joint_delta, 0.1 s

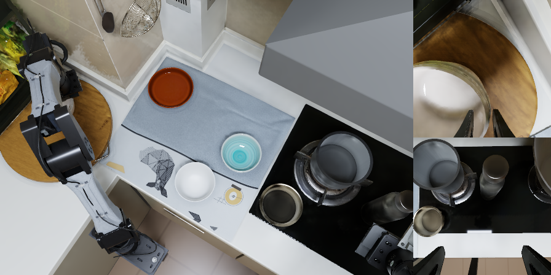R joints -16 73 85 -73 -8 -14, 279 -289 271, 49 0 -87, -1 -100 0, 92. L joints 55 122 101 -59 -2 1, 256 605 74, 7 17 -98, 81 -58 -4, 23. Camera 42 7 1055, 29 17 -94, 51 -86 0

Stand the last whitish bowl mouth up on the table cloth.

R500500500500500500501 L498506499492504501499
